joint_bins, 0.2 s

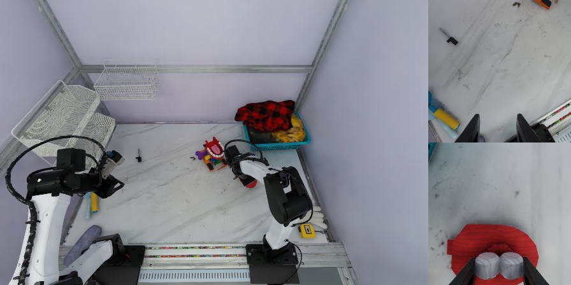R joints 23 101 61 -43 28 86, 330 -251 59, 28 -40 -87, -89 -44 -9, 49. L joints 11 56 70 -80 19 36, 205 283 251, 43 -25 -87, -50 -87 0, 39. Camera -105 -70 883, 62 -1 -79, -1 -100 1

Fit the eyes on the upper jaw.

128 129 127 130 128 128 10 128 128 128 128 128 128 107
